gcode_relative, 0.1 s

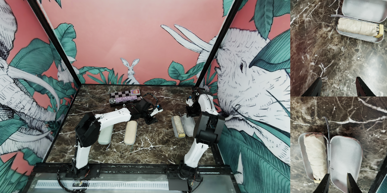R 343 -393 106, 3 7 -100, 8 -100 -6, 28. L 321 -138 115, 23 -64 -73, -94 -34 -1, 56. Camera -119 -60 889, 63 -1 -77, 1 -100 1

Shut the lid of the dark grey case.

T1 G91 G1 X7.2 Y-11.5 Z2.7 A0.7 B0.0 C0.3 S11.8
T2 G91 G1 X-4.0 Y-14.1 Z-2.1 A0.2 B0.1 C-1.1 S55.3
